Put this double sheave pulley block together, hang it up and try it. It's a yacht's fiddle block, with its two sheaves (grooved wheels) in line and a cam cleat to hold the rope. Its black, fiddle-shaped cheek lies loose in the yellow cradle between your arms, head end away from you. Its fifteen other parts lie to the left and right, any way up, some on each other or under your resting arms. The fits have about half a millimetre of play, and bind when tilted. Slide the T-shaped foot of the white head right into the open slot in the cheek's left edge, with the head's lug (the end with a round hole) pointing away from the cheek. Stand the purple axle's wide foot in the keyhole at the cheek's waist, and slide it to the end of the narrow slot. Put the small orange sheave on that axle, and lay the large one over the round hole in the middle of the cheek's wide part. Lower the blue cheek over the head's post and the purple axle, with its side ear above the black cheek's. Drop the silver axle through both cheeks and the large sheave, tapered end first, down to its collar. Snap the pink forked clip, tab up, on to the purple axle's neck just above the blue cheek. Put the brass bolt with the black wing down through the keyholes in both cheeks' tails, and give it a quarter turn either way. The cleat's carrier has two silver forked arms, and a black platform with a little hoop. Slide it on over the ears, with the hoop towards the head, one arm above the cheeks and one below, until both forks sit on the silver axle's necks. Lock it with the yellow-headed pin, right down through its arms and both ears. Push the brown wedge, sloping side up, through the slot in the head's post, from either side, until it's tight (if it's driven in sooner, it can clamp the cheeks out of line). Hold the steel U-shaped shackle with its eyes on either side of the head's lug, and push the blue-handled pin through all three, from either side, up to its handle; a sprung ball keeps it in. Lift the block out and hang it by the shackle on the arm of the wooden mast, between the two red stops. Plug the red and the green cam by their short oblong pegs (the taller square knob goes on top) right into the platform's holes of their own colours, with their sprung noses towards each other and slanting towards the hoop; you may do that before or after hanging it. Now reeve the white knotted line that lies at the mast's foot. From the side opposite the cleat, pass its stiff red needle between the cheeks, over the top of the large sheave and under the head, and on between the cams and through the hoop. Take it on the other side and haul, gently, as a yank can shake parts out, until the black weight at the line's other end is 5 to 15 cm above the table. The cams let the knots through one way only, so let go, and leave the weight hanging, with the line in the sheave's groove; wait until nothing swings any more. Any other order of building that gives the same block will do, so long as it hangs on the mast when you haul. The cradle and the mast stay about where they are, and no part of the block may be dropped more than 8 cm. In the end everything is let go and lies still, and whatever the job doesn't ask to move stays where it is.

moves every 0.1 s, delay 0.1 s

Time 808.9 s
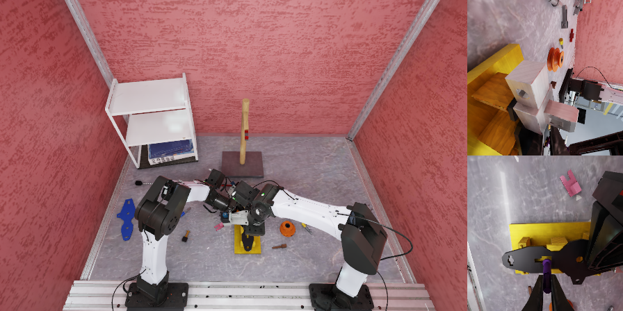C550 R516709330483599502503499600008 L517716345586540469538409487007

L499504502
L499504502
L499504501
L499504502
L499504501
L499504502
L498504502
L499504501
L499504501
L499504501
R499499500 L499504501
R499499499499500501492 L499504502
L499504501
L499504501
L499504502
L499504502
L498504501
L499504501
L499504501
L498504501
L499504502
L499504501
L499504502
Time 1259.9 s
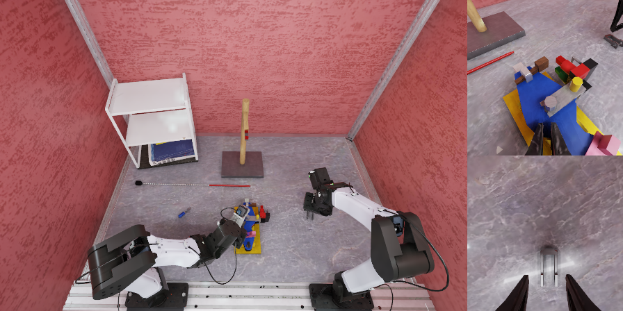C550 R584720356508596527596500470042 L512712338551553568580501440008

R502520499 L497506498
R502521497 L497506498
R502520497 L497506498
R502520497 L497506498
R502521496 L497506498
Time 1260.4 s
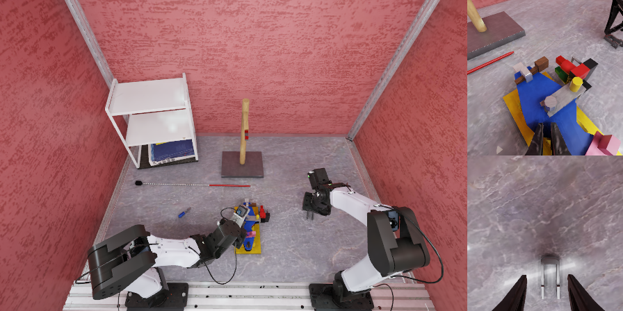C550 R584723358508596527595500470045 L512712338551553568580501440008

R502521496 L497506498
R502521496 L497506498
R502519496 L497506498
R502516495 L497506498
R502513494 L497506498
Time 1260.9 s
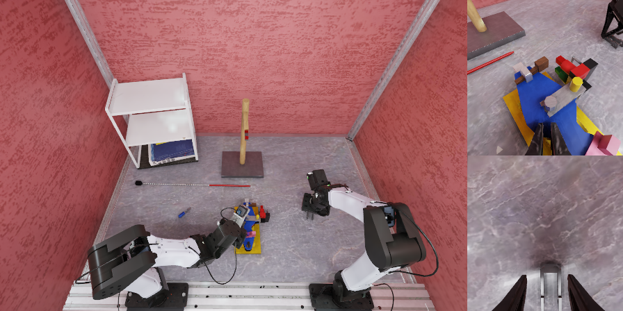C550 R584726359508596527595500470045 L512712338551553568580501440008

R502513493 L497506498
R502513492497499500500 L497506498
R501511493 L497506498
R501506497 L497506498
L497506498
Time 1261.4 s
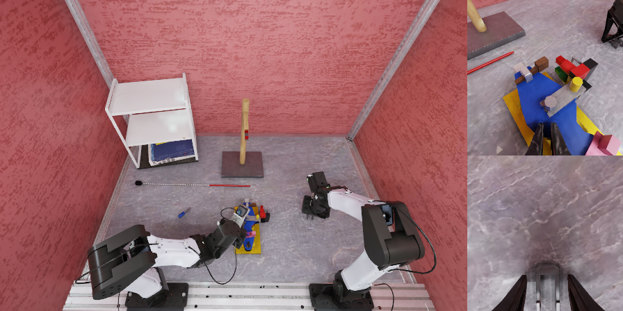C550 R585729357508597525595500470045 L512712338551553568580501440008

L497506498
L497506498
L497506498
L497506498
L497506498
R500501499499500500470 L497506498
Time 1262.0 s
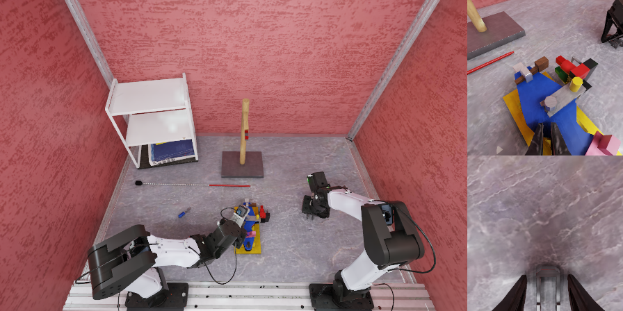C550 R585729357508596525596500471045 L512712338551553568580501440008

R500501499499500500470 L497506498
R500501498499500500483 L497506498
R500501498499500500491 L497506498
R500501498499500500491 L497506498
R500501498499500500491 L497506498
R500501498 L497506498
R500501498 L497506498
R500501498 L497506498
R500501498 L497506498
R500501498 L497506498
R500501498 L497506498
R500501498 L497506498
L497506498
L497506498
L497506498
L497506498
L497506498
L497506498
R499486500 L497506498
R497472500500499500490 L497506498
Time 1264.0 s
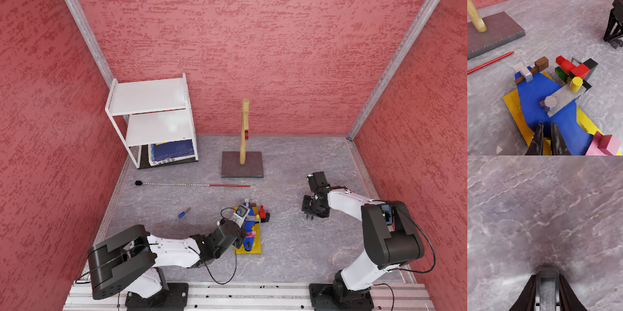C550 R585729358507596525596500471024 L512712338551553568580501440008

R484465504501496499490 L497506498
R471459513504493500490 L497506498
R467460519507493500490 L497506498
R464468520508494500490 L497506498
R463476519507495500490 L497506498
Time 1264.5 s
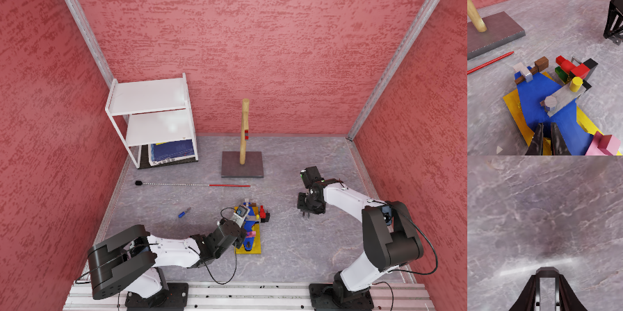C550 R576721358506597522598499480024 L512712338551553568580501440008

R459481521507494499490 L497506498
R470485520507497499490 L497506498
R470485521507498499490 L497506498
R467483522508498499490 L497506498
R459482526509497500490 L497506498
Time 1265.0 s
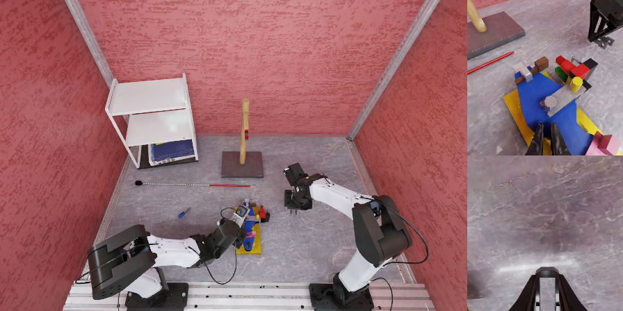C550 R563720361504597522599498489024 L512712338551553568580501440008

R467482522508498500490 L497506498
R468483521508499500490 L497506498
R466483522508499500490 L497506498
R458483524508498500490 L497506498
R466483520508499501490 L497506498
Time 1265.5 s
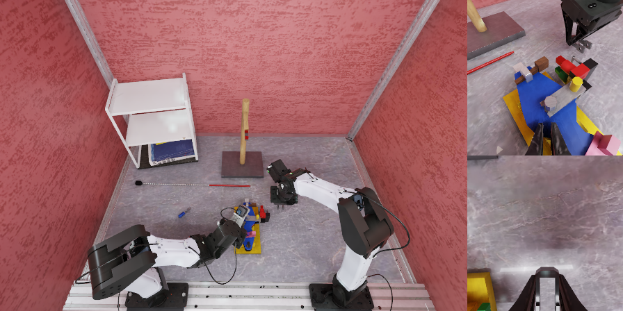C550 R548720366503597525600498496024 L512712338551553568580501440008

R467483520508500501490 L497506498
R466482520508501501490 L497506498
R459482524509500501490 L497506498
R455483522509500501490 L497506498
R459483519508501501490 L497506498
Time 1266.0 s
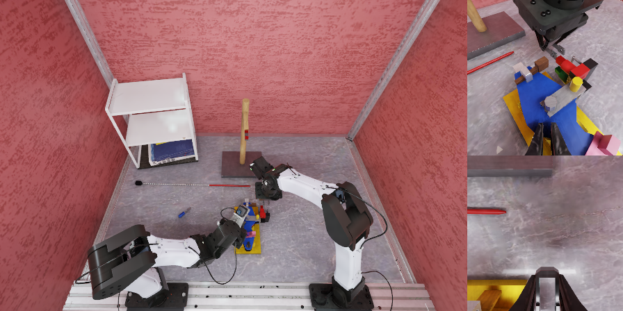C550 R533719371501596528600499500024 L512712338551553568580501440008

R469484517507502501490 L497506498
R475485514507503501490 L497506498
R479486512506503500490 L497506498
R479487512506502501490 L497506498
R483486511506502501490 L497506498
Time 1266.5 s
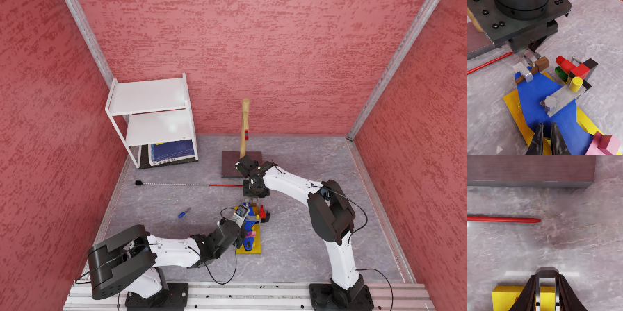C550 R524719373501596528600499501024 L512712338551553568580501440008

R486487509506502501490 L497506498
R487486510507503501490 L497506498
R485486510507502501490 L497506498
R484486510507502502490 L497506498
R481486510507502503490 L497506498
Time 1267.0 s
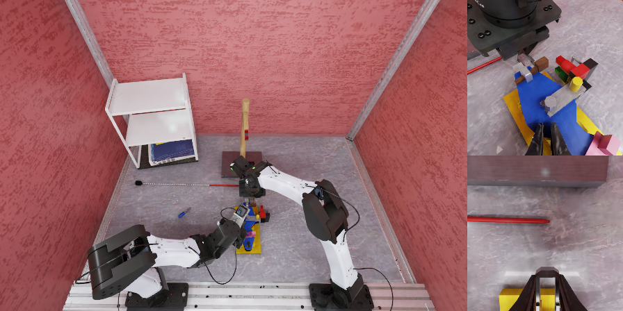C550 R521720373503596528600496500024 L512712338551553568580501440008

R478486510507501504490 L497506498
R478485510507501505490 L497506498
R479485510507501506490 L498506498
R479484510507501506490 L498506498
R481483511507501506490 L498506498
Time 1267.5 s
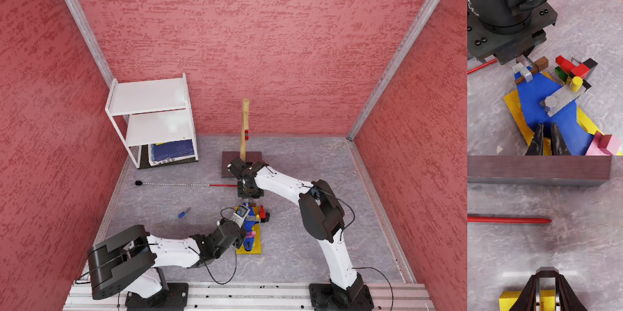C550 R520720373505596528600495500024 L512712338551553568580501440008

R485483512507501506490 L498506498
R487484511507501505490 L498506498
R487484511507501505490 L498506498
R488484511506501505490 L498506498
R489485510506500505490 L498506498
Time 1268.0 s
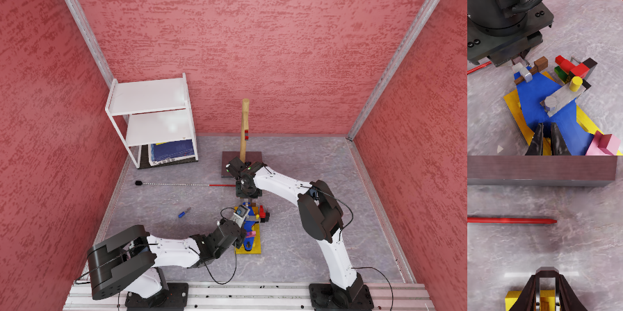C550 R519720373504596529600496499024 L512712338551553568580501440008

R491485509506500504490 L498506498
R492486509505500504490 L498506498
R493486508505500504490 L498506498
R494487507505500504490 L498506498
R496490505504500503490 L498507498
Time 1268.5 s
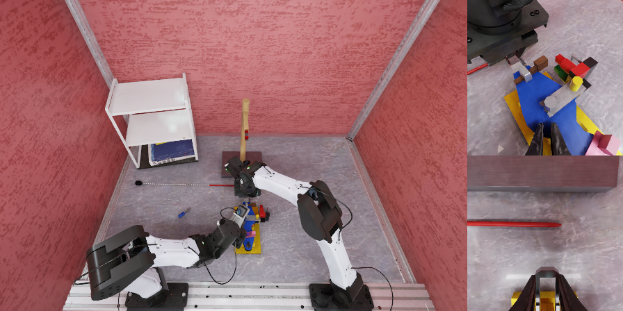C550 R516719375502595532600498499024 L512712338550554568580501440008

R500492502 L499505499
R510505493497500496490 L499506499
R514518489493500493490 L499506499
R515521488493500492490 L499506499
R514520489493500493490 L499505499
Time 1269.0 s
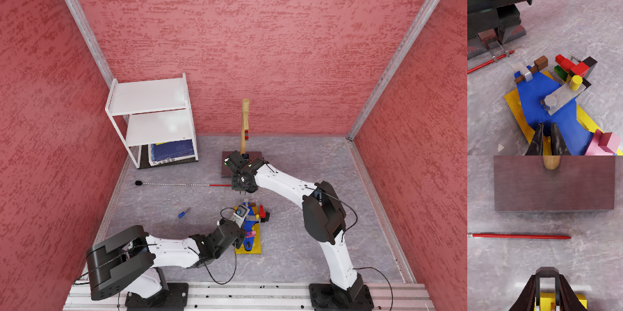C550 R513712379495592539600505499024 L512712338550554568580501440008

R512519491494500494490 L499506499
R509516493495500495490 L499506499
R505513496497500497490 L499505499
R502510498 L499506499
R501505500 L499506499
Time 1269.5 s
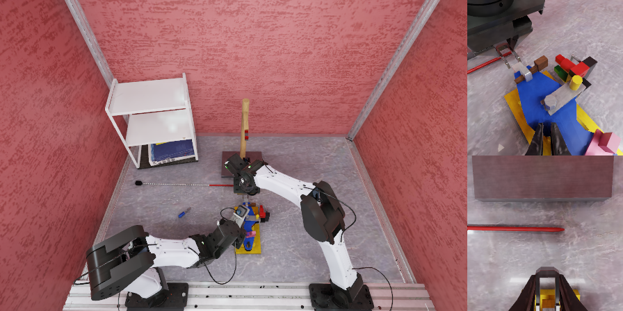C550 R516716376500594534600500499024 L512712338550554568580501440008

L499506499
R499499501 L499506499
R498498501 L499506499
R498498501 L499505499
R499498502 L499506499
R499498502 L499506499
R499498501 L499506499
R498499501 L499506499
R498498501 L499505499
R499499501 L499506499
R500499503 L499505499
R502499504500500500490 L499505499
R501499504 L499506499
R500499503499499499490 L499506499
R500499503 L499505499
R501499502 L499505499
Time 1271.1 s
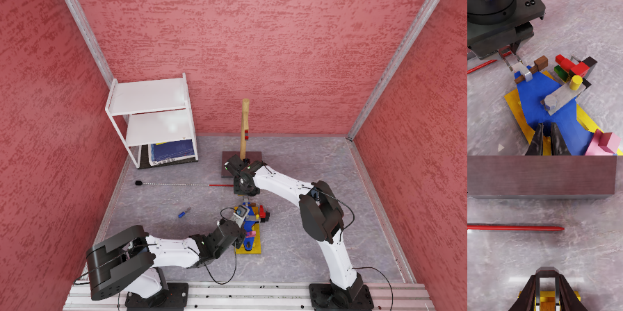C550 R515717376501594534600499499024 L512712338550554568580501440008

R502499501 L499506499
R502498501 L499506499
L499506499
L499506499
L499506499
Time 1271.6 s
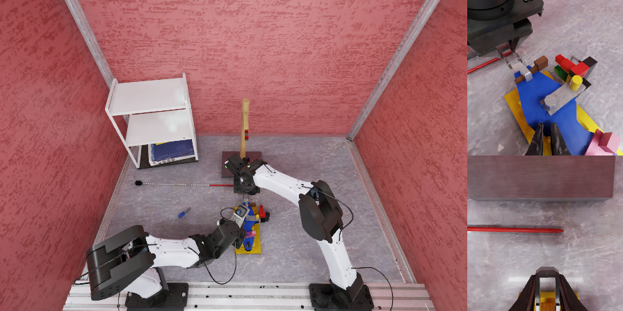C550 R516716376501594533600499500024 L512712338550554568580501440008

L499505499
L499506499
L499506499
L499506499
L499505499
L499506499
R498501499 L499506499
R498501499499501501490 L499506499
R498501499 L499506499
R498501499 L499506499
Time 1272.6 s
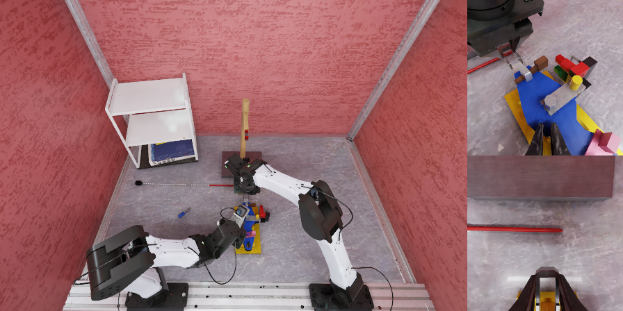C550 R516717376502594533600498500024 L512712338550554568580501440008

R499501498 L499506499
R499501498 L499506499
R499501498 L499506499
R499501498 L499506499
L499506499
L499506499
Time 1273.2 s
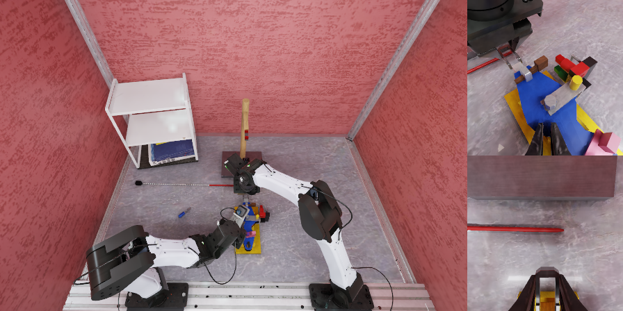C550 R516717376501595532600499500024 L512712338550554568580501440008

L499506499
L499506499
L499506499
L499506499
L499506499
L499505499
R501500500500499499490 L499506499
L499506499
L499506499
L499505499
L499505499
L499505499
L499506499
L499506499
L499506499
L499505499
L499506499
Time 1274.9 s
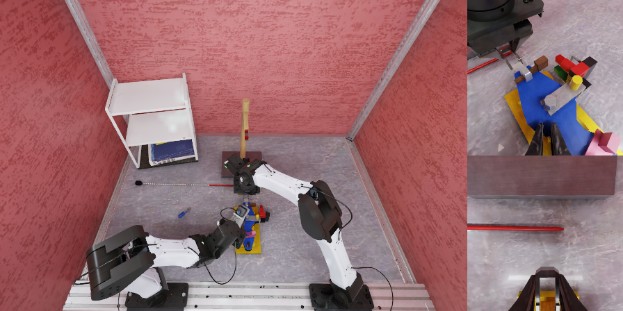C550 R516717376501595532600499500024 L512712338550554568580501440008

L499506499
L499506499
L499506499
R499500498 L499506499
R498500495500499500490 L499506499
R498500495 L499506499
R499500495 L499506499
R500501493 L499506499
R500501492 L499506499
R500501491499499500490 L499505499
R500499493 L499506499
R500497495 L499506499
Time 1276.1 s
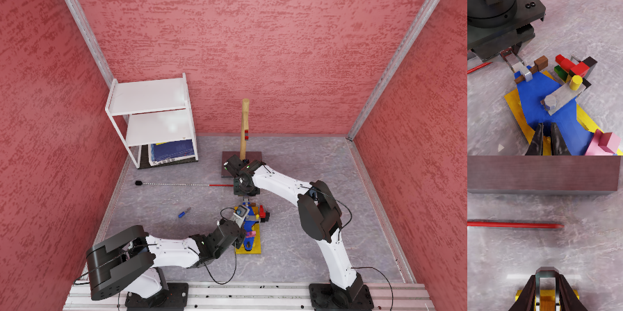C550 R516718375502595531600498500024 L512712338550554568580501440008

R500497494 L499506499
R500497494 L499505499
R500497494 L499506499
R499495494 L499506499
R499493495 L499506499
R498493496 L499506499
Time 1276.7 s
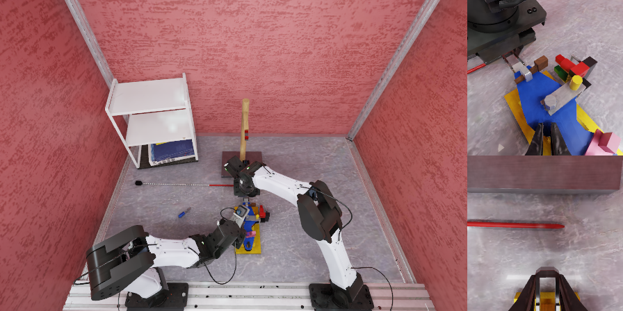C550 R516719375502595532600498500024 L512712338550554568580501440008

R498494496 L499506499
R498496496 L499506499
R499500496 L499506499
R501502501 L499506499
R501501504 L499506499
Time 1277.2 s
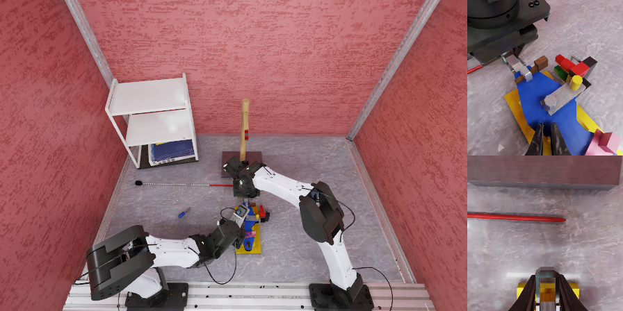C550 R515717372502595530600498502024 L512712338550554568580501440008

R501501505 L499506499
R501501504 L499506499
R500501503 L499505499
R499501503 L499506499
R499501502 L499506499
R499501502 L499506499
R499501502 L499506499
R499500500 L499506499
R500500498 L499506499
R500500496501501501490 L499506499
R501498494 L499506499
R501495494502502501490 L499506499
R502492494503502501490 L499506499
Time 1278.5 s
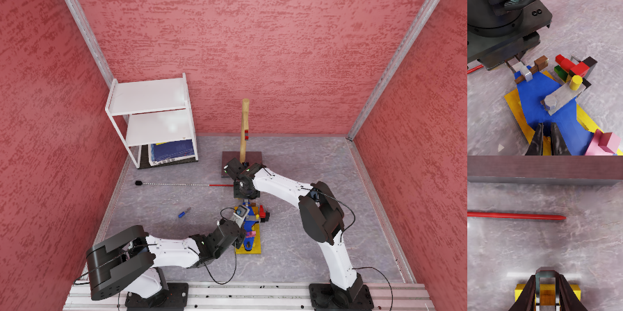C550 R516719372501595530600499501024 L512712338550554568580501440008

R502492494 L499506499
R502493496 L499506499
R502494498 L499506499
R502495499 L499506499
R502495499 L499506499
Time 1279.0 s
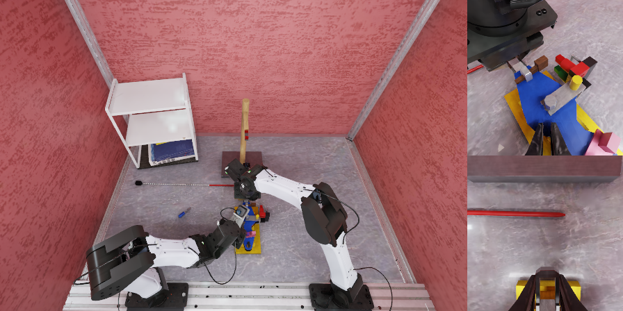C550 R516718370500595531600500500024 L512712338550554568580501440008

R502495499 L499506499
R502495499 L499506499
R502496499 L499506499
R501498500 L499506499
L499506499
L499506499
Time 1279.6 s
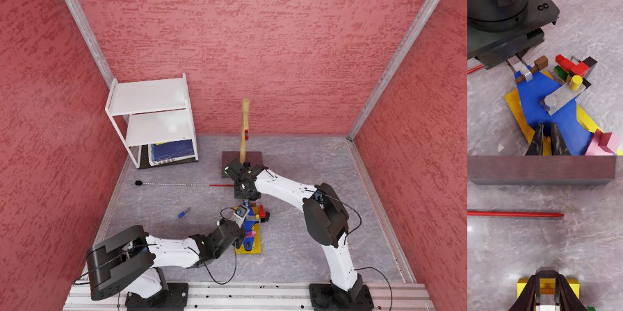C550 R516716370500594533600500500024 L512712338550554568580501440008

L499506499
L499505499
L499506499
L499506499
L499506499
R500502499 L499505499
R498502499 L499506499
R498502499 L499506499
R498502500 L499506499
R498502501 L499505499
R498502501 L499505499
